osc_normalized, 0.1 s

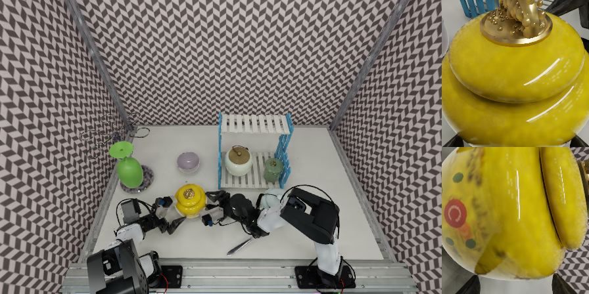R 269 116 56, 53 79 -31, 45 6 89, 62. L 229 242 47, 57 -70 -43, -78 -62 -3, 90. Camera -130 65 882, 64 0 -77, 0 -100 0

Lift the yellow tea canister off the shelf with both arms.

[0.020, -0.031, -0.027, -0.018, -0.008, -0.032, -0.31, -0.003, 0.025, -0.038, 0.049, 0.023, 0.022, -0.90]
